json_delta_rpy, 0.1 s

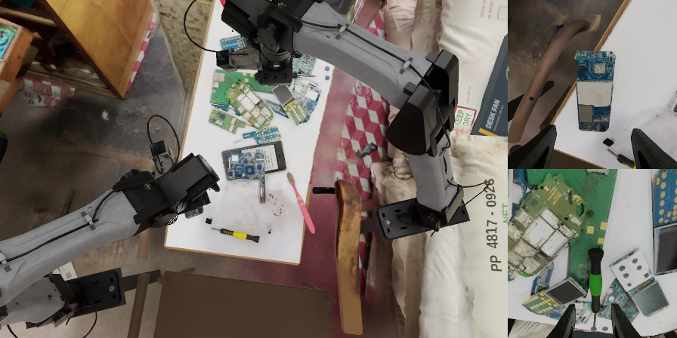R 370 -131 136, 20 -7 -98, 95 -21 21, 35. L 160 119 68, 23 -5 -97, 10 -99 8, 72. Camera 10 2 829, 22 -6 -97, -23 -97 1

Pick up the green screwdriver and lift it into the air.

{"right": {"position": {"x": 0.4, "y": 0.4, "z": -2.5}, "grip": 0.36}, "left": {"position": {"x": 0.6, "y": -0.9, "z": -2.1}}}
